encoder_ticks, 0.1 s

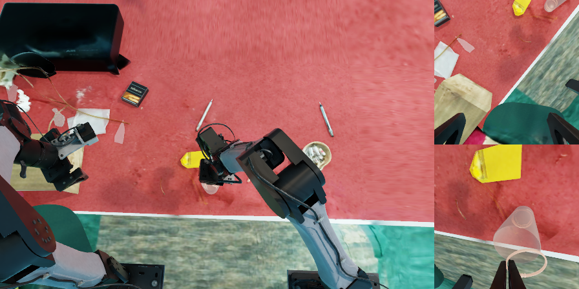R joints 40 142 76 -13 -11 41, 294 52 144, -1 26 -97, -1 -97 -26, 4. L joints 34 100 64 -53 17 87, 271 384 348, 16 -22 -96, -80 -60 1, 91. Camera 50 21 1105, 35 1 -94, 4 -100 0
2508,3665,2912,1895,1918,2519,4,2439,3182,2778,1440,2238,3042,91

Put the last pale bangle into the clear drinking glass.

2518,3667,2913,1921,1897,2527,0,2439,3182,2778,1440,2238,3042,92
